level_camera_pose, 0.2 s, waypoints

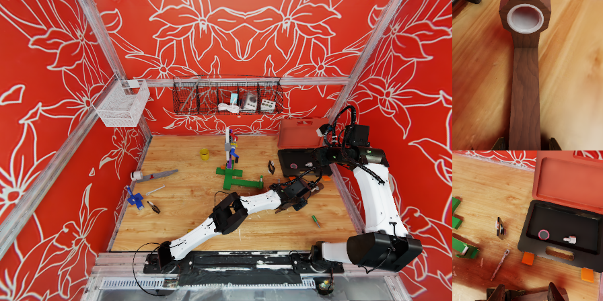R 370 591 488, -21 72 67, 96 1 29, 34. L 369 867 418, 63 71 32, 44 1 -90, 37. Camera 881, -1 76 65, 100 1 0
R592648372479572567596501529034 L592717355563571532544501410037

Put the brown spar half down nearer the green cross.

R592648372479572567596501529035 L592716355563570532544502410033
